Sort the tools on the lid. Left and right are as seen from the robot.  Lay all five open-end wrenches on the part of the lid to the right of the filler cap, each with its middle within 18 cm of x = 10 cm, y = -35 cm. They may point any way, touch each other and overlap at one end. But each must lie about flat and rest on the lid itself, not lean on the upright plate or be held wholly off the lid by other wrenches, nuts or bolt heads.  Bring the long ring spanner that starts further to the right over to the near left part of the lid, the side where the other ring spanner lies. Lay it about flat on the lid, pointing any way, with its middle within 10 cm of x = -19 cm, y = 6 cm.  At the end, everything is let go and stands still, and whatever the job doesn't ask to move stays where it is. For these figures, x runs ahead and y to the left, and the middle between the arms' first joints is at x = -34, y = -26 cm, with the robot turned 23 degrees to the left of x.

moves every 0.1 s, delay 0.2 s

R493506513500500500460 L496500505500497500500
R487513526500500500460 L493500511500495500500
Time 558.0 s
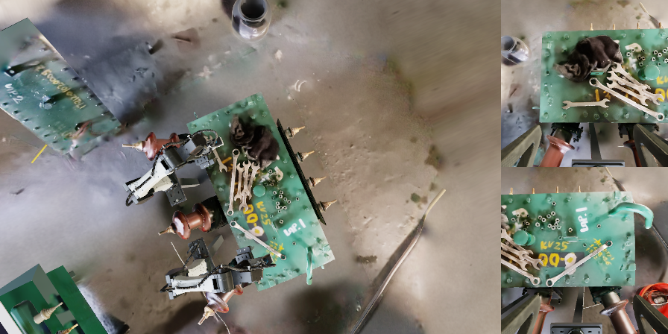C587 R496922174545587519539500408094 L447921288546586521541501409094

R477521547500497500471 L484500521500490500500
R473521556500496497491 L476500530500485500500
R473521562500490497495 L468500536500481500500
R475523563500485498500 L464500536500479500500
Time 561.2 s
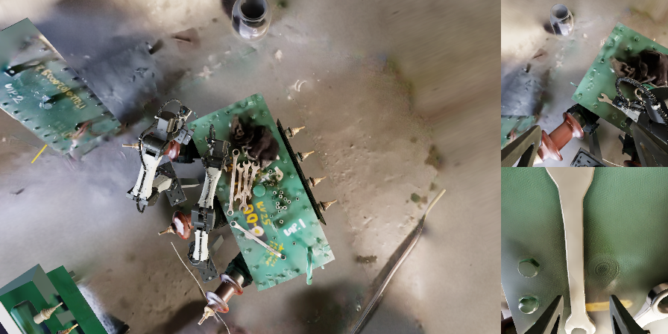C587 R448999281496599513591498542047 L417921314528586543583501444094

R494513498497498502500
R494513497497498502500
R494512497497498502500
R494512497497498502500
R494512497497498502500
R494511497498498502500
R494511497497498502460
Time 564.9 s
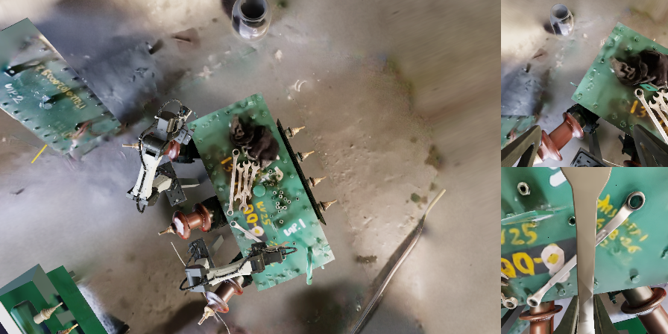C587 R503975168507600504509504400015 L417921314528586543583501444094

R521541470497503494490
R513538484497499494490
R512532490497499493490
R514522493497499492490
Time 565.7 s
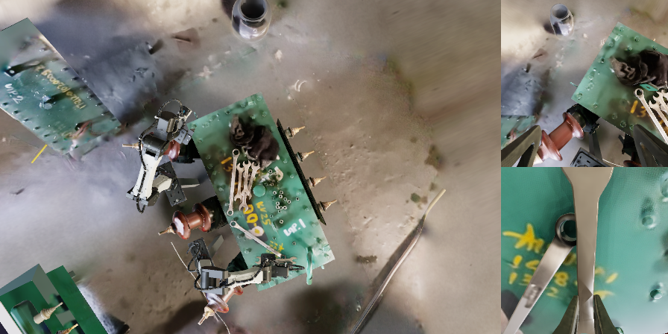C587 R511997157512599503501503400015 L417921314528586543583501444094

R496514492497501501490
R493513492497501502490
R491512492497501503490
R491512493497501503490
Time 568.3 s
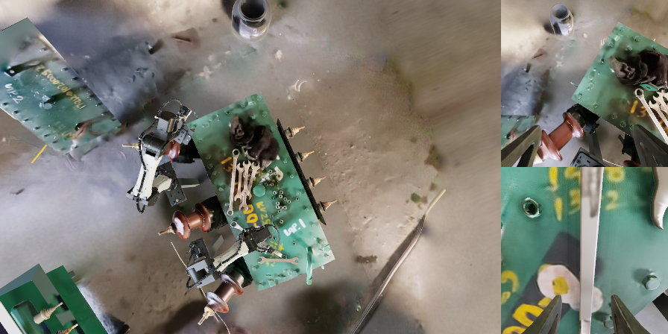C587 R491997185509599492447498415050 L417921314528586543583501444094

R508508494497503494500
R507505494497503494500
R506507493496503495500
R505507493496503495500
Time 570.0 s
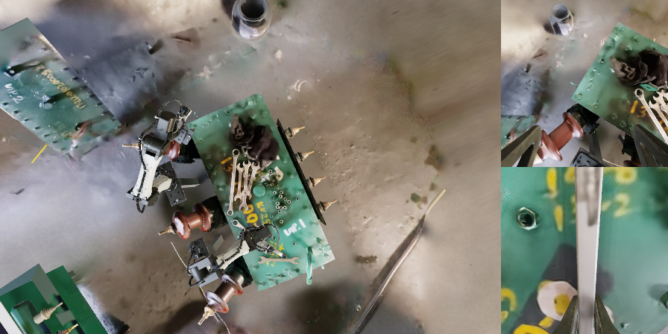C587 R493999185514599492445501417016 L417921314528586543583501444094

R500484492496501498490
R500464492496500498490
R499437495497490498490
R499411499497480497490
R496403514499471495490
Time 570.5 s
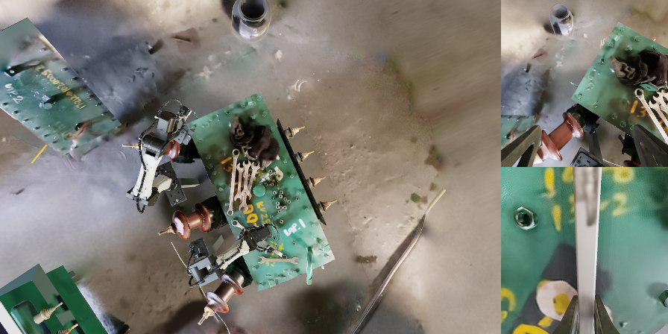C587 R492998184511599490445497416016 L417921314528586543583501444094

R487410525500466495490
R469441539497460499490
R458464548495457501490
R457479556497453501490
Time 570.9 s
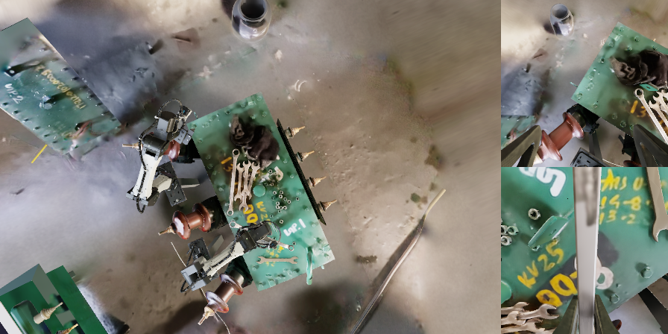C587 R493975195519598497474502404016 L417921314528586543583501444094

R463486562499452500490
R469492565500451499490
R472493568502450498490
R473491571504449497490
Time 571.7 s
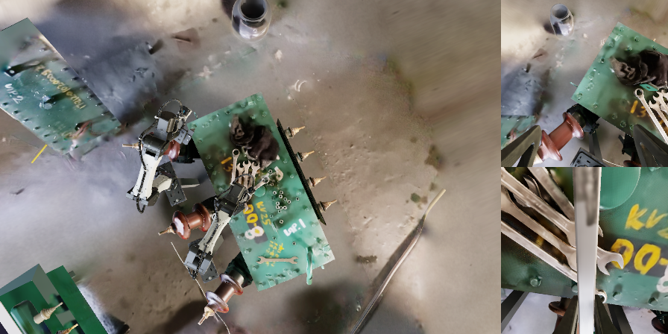C587 R468981236510599506569497428016 L417921314528586543583501444094

R469489587508447499490
R468490585508450500490
R465492579506453500490
R470498563504461501490
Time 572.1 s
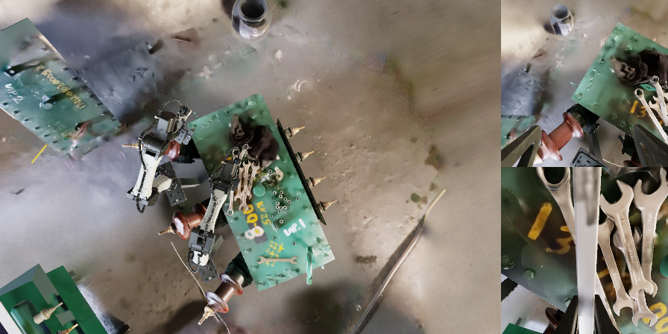C587 R460985264506599514596499471016 L417921314528586543583501444094

R474504546502468501490
R483508522500479501490
R491509508500488501490
R496503502501494501490
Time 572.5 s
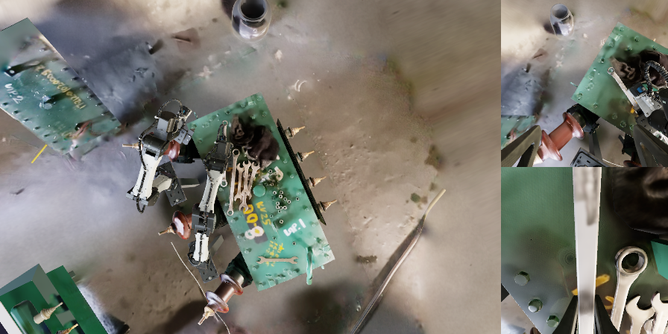C587 R452994283500599517600499505016 L417921314528586543583501444094

R497500502503497501490
R498499506504498501490
R498499507505498501490
R498498503503498501490
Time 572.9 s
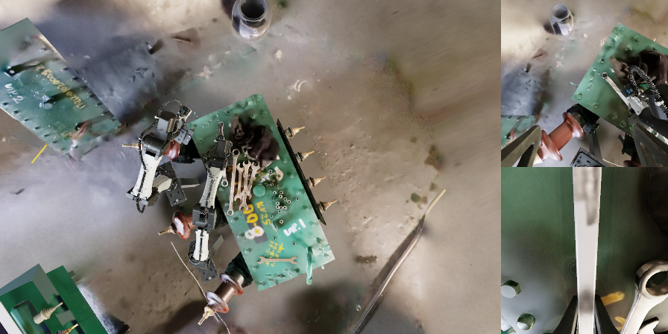C587 R451999283499599515600500508016 L417921314528586543583501444094

R498501503503498501490
R498500503503498501490
R498500503502498501490
R498500503502498501490
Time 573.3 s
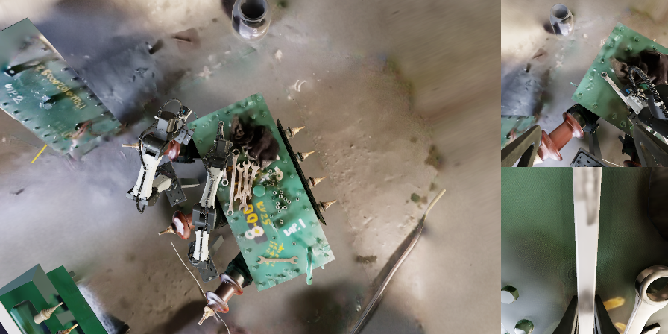C587 R451999283499599516600499508016 L417921314528586543583501444094

R498500503502498501490
R498500503
R498500503
R498500503
R498500503
R498495503502499501514
R498491503502499501513
R498477503502499501511
R498463501
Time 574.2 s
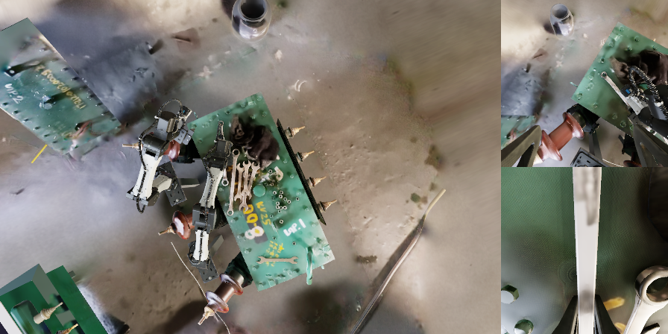C587 R451999283500599517600499509027 L417921314528586543583501444094

R503446498
R507435492
R518444477498501502500
R527452464496503502500
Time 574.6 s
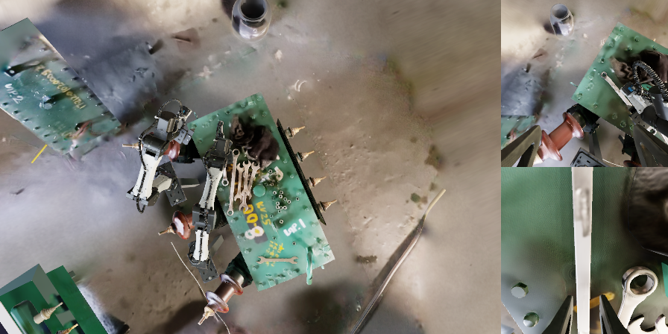C587 R452991286500598520600498509027 L417921314528586543583501444094

R545462451495507502500
R556464444496510501500
R556469445498508501500
R551476450500506500500
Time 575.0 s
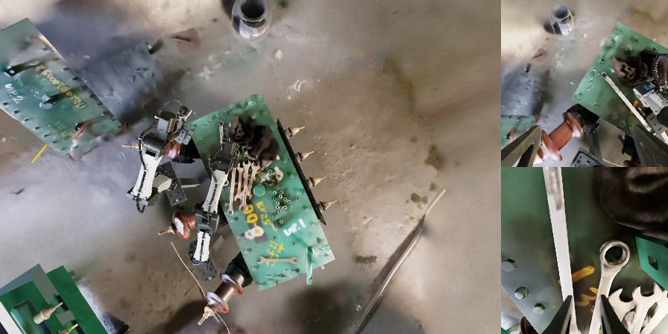C587 R464989275500599513600500502027 L417921314528586543583501444094

R537486464
R527494476504499499500
R516494493507497498500
R508492502508497498500
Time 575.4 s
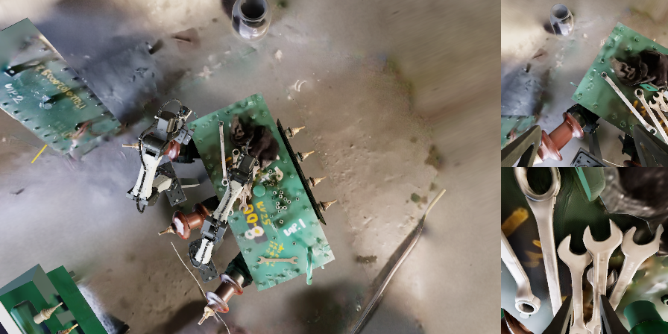C587 R478993259498600505600502493027 L417921314528586543583501444094

R505482508509497497500
R504476508508498498500
R503473506508499498500
R502473504507499499500
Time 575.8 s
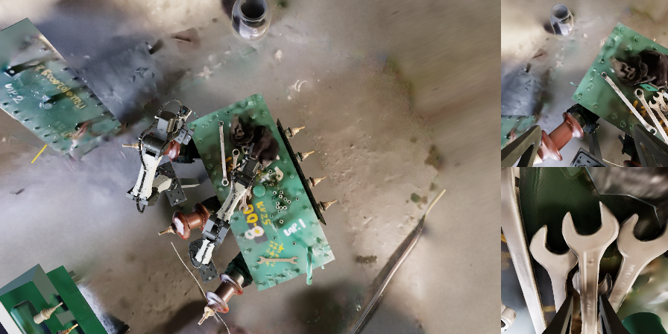C587 R479998258499600506600502495027 L417921314528586543583501444094

R501473503506499499500
R501473503506499499500
R500474503505499499500
R500479502504499500500
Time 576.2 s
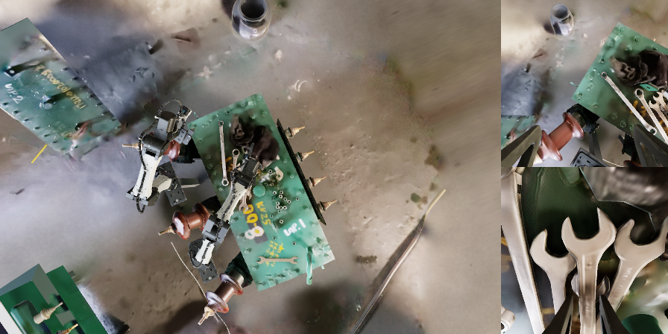C587 R480996259499600508600501496027 L417921314528586543583501444094

R499488501
R499496500
R500500499
hold
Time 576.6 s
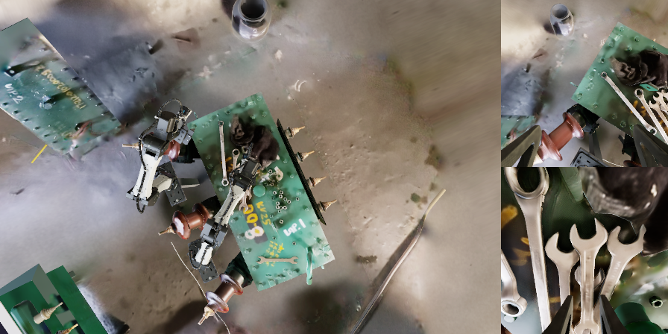C587 R479991260500599513600500497027 L417921314528586543583501444094

hold
R501505499
R502510499499502500500
R502514499
R502518500
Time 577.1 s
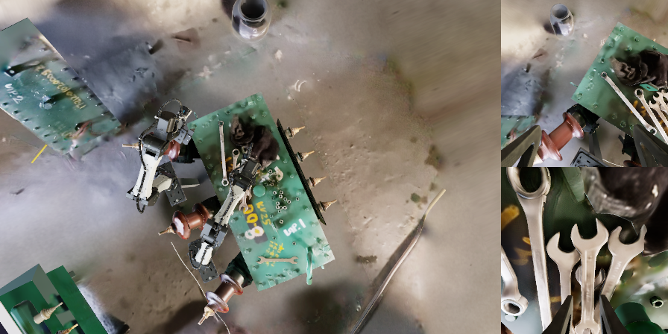C587 R479991260500599513600500497027 L417921314528586543583501444094

R502521499
R501524498
R501525498
R502524499
R502524500
R502524500
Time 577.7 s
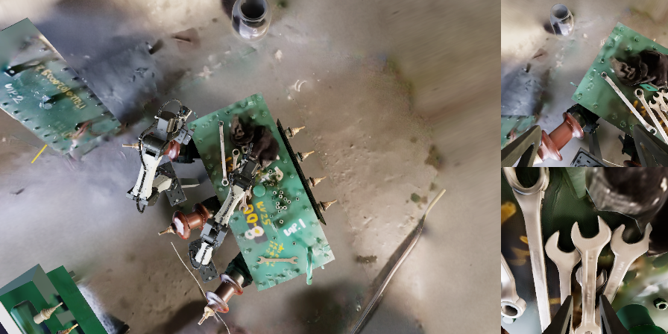C587 R479992260500599513600501497027 L417921314528586543583501444094

R502523499
R502522499
R502521499
R502521499
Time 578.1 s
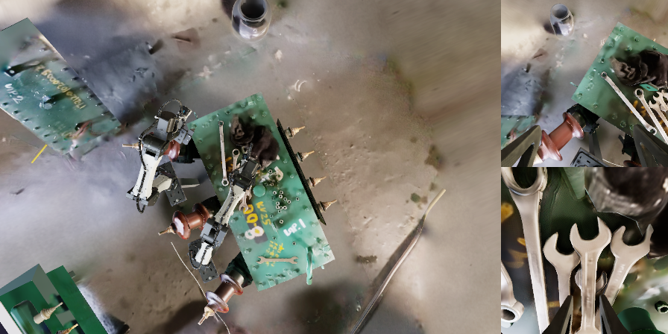C587 R479993260500599514600500497027 L417921314528586543583501444094

R501521498
R501520498
R501516497
R502508499
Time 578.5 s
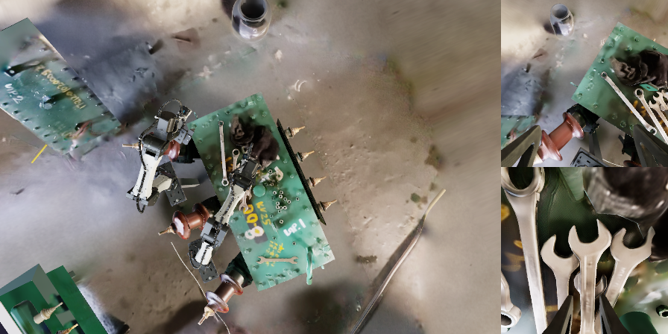C587 R479996260500599513600501497027 L417921314528586543583501444094

R502502500
R501501499
R501501499
R501501499
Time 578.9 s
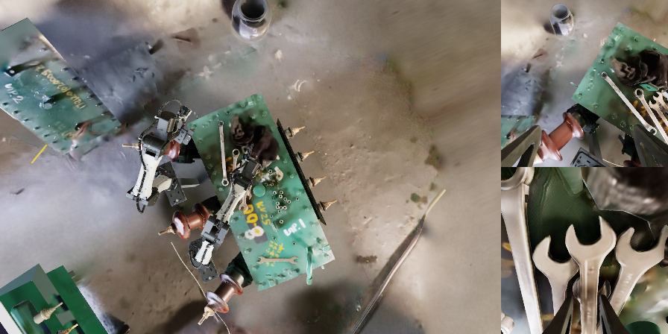C587 R479998260500599513600501496027 L417921314528586543583501444094

R501501499
R501501498
R501501498
R500501498
R500501499
R500501499
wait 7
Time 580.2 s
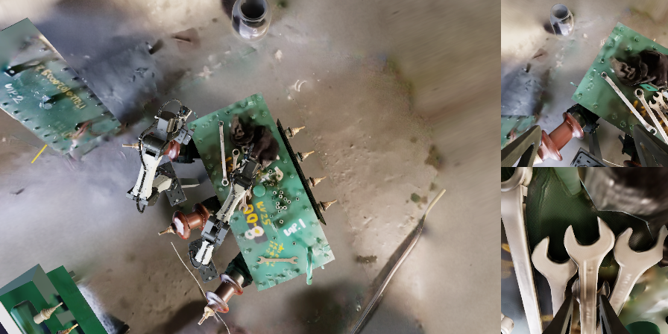C587 R480998260500599513600501496027 L417921314528586543583501444094

R499502499
R499504499
R499504499
R499504499
R499504499
R499504499
R499504499
R499504499
R499504499
R499504499
R499504499500500500472
R499504499500500500472
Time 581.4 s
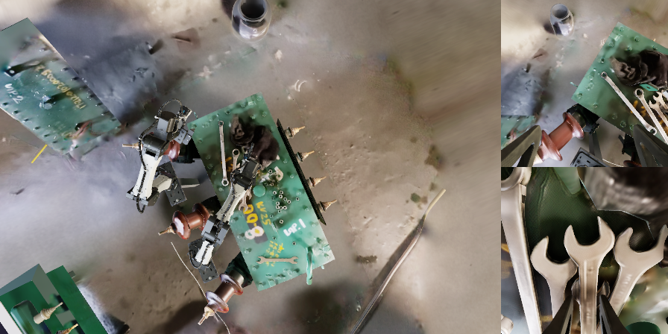C587 R480998260500599513600501496027 L417921314528586543583501444094

R498504499499499500483
R499504498499500500483
R498504499500499500483
R498485497
R497465495501499501490
R497441492504500500490
R497417490508500500490
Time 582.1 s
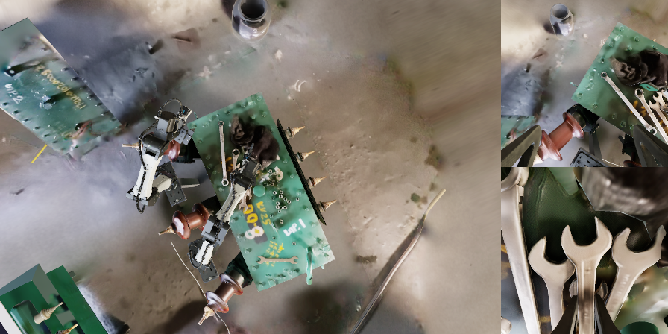C587 R480998260500599513600500496017 L417921314528586543583501444094

R500406480509499499490
R504401475511499498490
R509418458510497498490
R512440442507496499490
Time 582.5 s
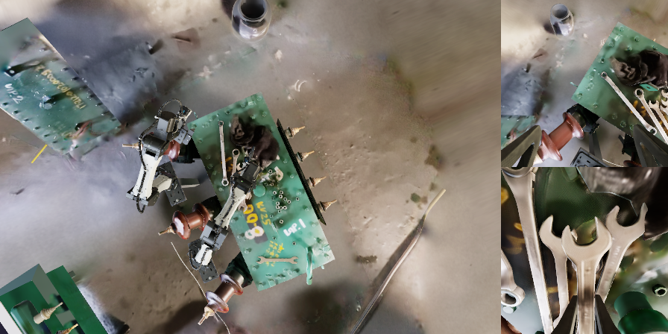C587 R481985254500599513600501493017 L417921314528586543583501444094

R513463425504494501490
R514474419504493501490
R513480427505491500490
R512481438507490498490
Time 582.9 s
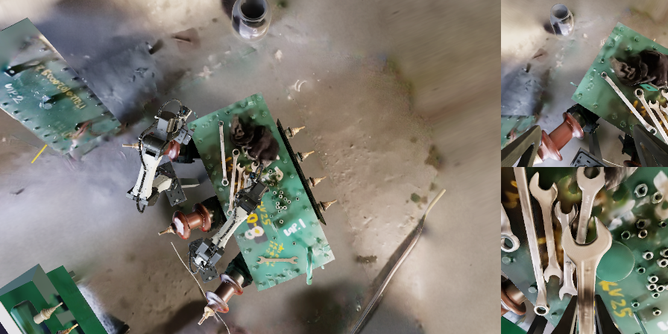C587 R489977231499599513600502490017 L417921314528586543583501444094

R508495459508489496490
R505510473507489496490
R504521492506490495490
R506524506505491493490
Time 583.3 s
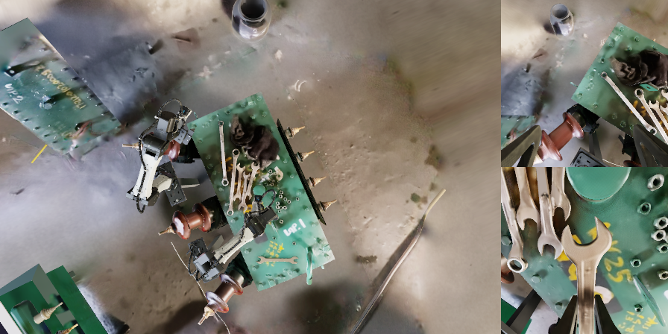C587 R491983208494599510599507492017 L417921314528586543583501444094

R509521514505493492490
R509521514504495493490
R508516513503496494490
R508510512503496494490
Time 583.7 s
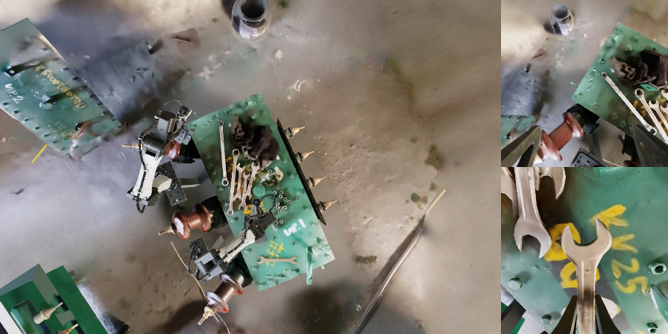C587 R491994207494599510600506496017 L417921314528586543583501444094

R508504512504496494490
R507502511504496494490
R503502508502496496490
R501503506501497497490
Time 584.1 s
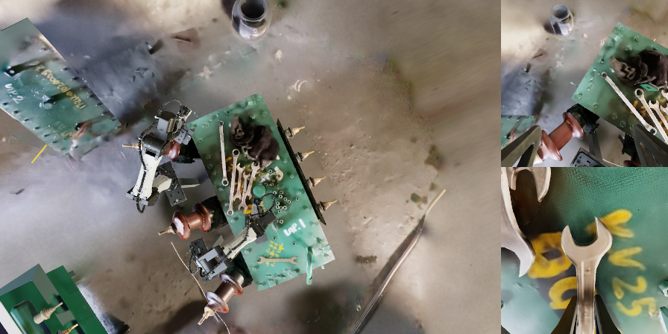C587 R492999209497599512600503496017 L417921314528586543583501444094

R500502505500497498490
R498501504500497498490
R497501503500497499490
R497501503500497499490
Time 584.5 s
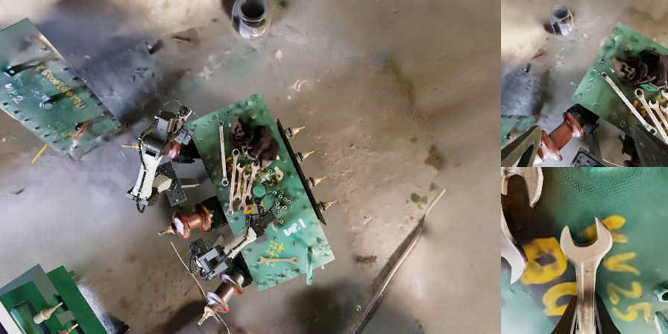C587 R493999209498599513600502497017 L417921314528586543583501444094

R497501503500497499490
R497501503500497499490
R497501503500497499490
R497501503500497499490
R497496503500497499516
R497491503500497499516
R497477503500497499514
R498463505500497498500
R495451514500497498500
R491441524501497497500
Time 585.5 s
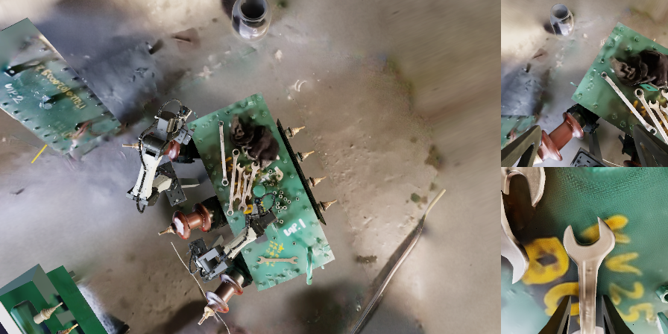C587 R492999209497599512600504497031 L417921314528586543583501444094

R479442543502499496490
R468448555502502497490
R461459564501504498493
R461469567501507498500
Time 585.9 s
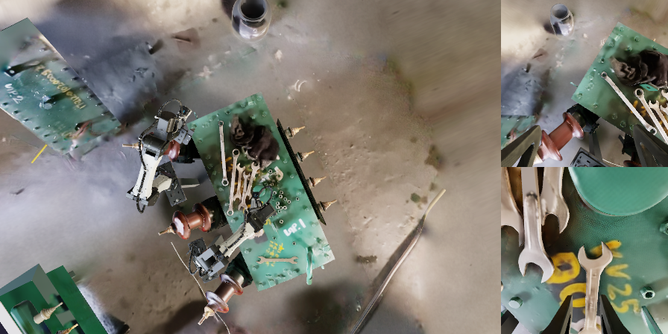C587 R488989221498599512600502501023 L417921314528586543583501444094

R465484562500509500500
R468495554498509500500
R476502540498508500500
R483503533499507499500
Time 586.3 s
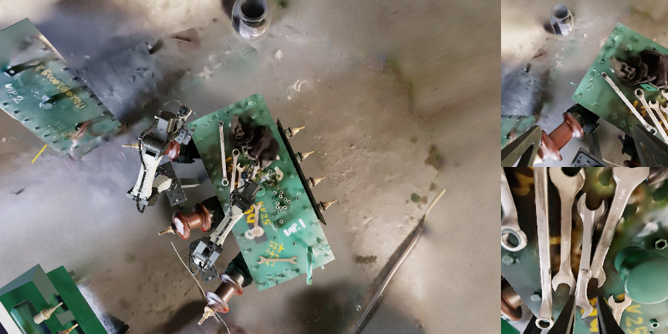C587 R476986243498599514600502499022 L417921314528586543583501444094

R492504520501505498500
R498504514502504497500
R502496511504502496500
R502493509504501496500
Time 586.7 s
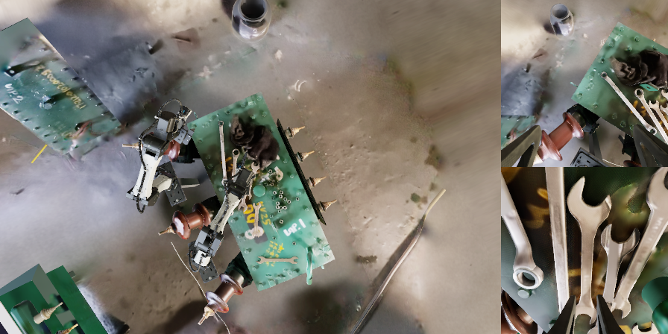C587 R471993248496600509600504494022 L417921314528586543583501444094

R500492508503500497500
R500491507503500497500
R500491507503499497500
R500491507503499497500
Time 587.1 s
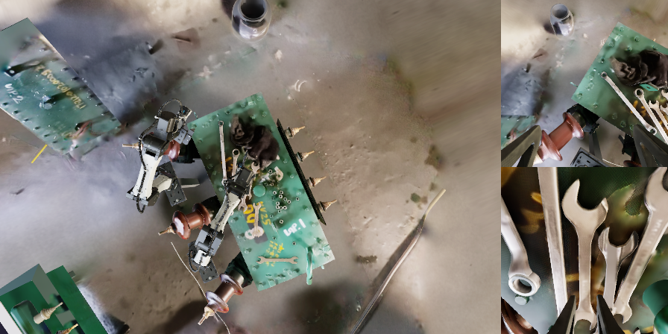C587 R472993249497599510600504493022 L417921314528586543583501444094

R499491506502499497500
R499491505502499498500
R500491504
R502491503
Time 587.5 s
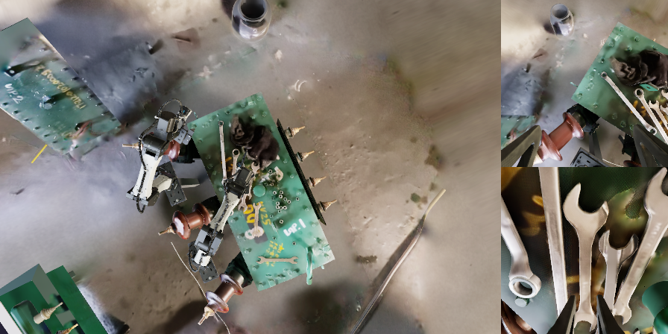C587 R471993250498599510600502494022 L417921314528586543583501444094

R503491503
R502492503
R502492503
R502492503
R502492503
R502493503
R501495501
hold
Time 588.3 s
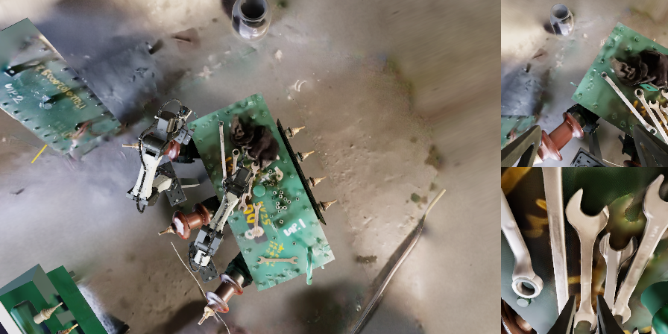C587 R472992251499599512600501494022 L417921314528586543583501444094

hold
R500502498
R500501499
R500501499
hold
R499509500500502500500
R499517500500504500500
R498521499499504500500
R498525497499503500500
